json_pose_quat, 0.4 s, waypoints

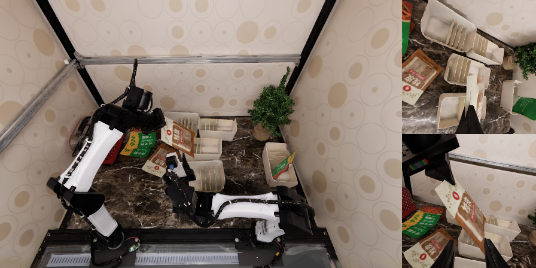R 224 23 319, 99 13 -2, 13 -97 18, 36. L 372 96 349, 55 -36 -75, 14 -85 51, 0. Camera -123 -58 889, 63 0 -78, 0 -100 0
{"right": {"position": [0.224, 0.023, 0.319], "rotation": [0.018, 0.704, 0.112, 0.701], "gripper": 0.036}, "left": {"position": [0.372, 0.096, 0.349], "rotation": [0.235, 0.925, 0.141, 0.264], "gripper": 0.000}}

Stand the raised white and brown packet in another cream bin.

{"right": {"position": [0.228, 0.041, 0.331], "rotation": [-0.002, 0.699, 0.105, 0.707]}, "left": {"position": [0.378, 0.094, 0.349], "rotation": [0.242, 0.921, 0.151, 0.263]}}
